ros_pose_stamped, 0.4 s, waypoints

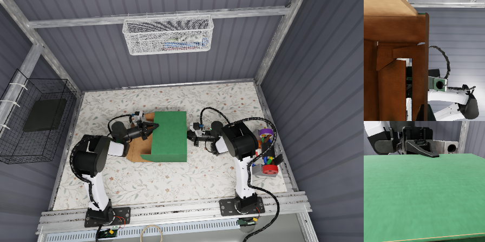R 352 -58 76, 17 99 -4, 99 -17 0, 0. L 389 69 122, 28 -96 -1, 0 -1 100, 3. Camera -87 -37 962, 51 -2 -86, -7 -100 -1
right_pose: {position: {x: 0.3522, y: -0.0584, z: 0.0757}, orientation: {x: -0.551, y: -0.467, z: -0.529, w: 0.446}}
right_gripper: {position: 0.0000}
left_pose: {position: {x: 0.3893, y: 0.0687, z: 0.1222}, orientation: {x: 0.703, y: 0.100, z: 0.100, w: 0.697}}
left_gripper: {position: 0.0025}

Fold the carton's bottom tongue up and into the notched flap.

right_pose: {position: {x: 0.3560, y: -0.0612, z: 0.0782}, orientation: {x: -0.549, y: -0.464, z: -0.539, w: 0.440}}
left_pose: {position: {x: 0.3768, y: 0.0573, z: 0.1058}, orientation: {x: 0.713, y: 0.105, z: 0.057, w: 0.691}}
left_gripper: {position: 0.0000}
